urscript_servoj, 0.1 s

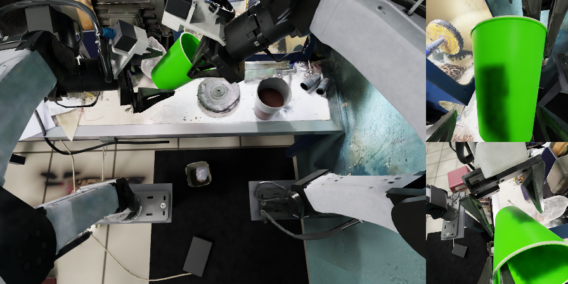R joints 26 82 76 -61 -43 -44, 226 29 627, -4 75 -67, 98 -10 -17, 7. L joints 10 75 49 -51 69 77, 257 97 577, 25 -90 -36, -97 -26 -3, 91. Camera -8 1 975, 28 -1 -96, -3 -100 0
servoj([0.4509, 1.4246, 1.3267, -1.0639, -0.7497, -0.7699]) # right
rq_move(235) # right
servoj([0.1779, 1.3166, 0.8570, -0.8832, 1.1958, 1.3507]) # left
rq_move(1) # left

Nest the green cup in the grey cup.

servoj([0.4429, 1.3768, 1.3400, -1.1799, -0.5790, -0.9523]) # right
rq_move(248) # right
servoj([0.3034, 1.3710, 0.9903, -1.1796, 1.1922, 1.6687]) # left
rq_move(0) # left
